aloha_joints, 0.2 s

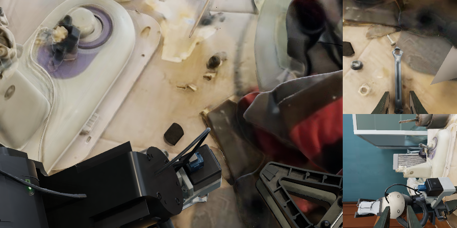R joints 22 83 22 59 -52 90, 263 -60 195, 27 96 -2, -1 -1 -100, 24. L joints -52 97 45 -12 -6 -11, 236 38 14, 36 -29 -89, -64 -77 -1, 29. Camera 62 -56 808, 34 14 -93, 39 -92 0
[-0.906, 1.688, 0.789, -0.201, -0.108, -0.189, 0.31, 0.383, 1.451, 0.392, 1.037, -0.910, 1.565, 0.26]

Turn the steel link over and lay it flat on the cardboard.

[-0.906, 1.690, 0.769, -0.201, -0.106, -0.202, 0.32, 0.383, 1.451, 0.392, 1.037, -0.910, 1.565, 0.26]
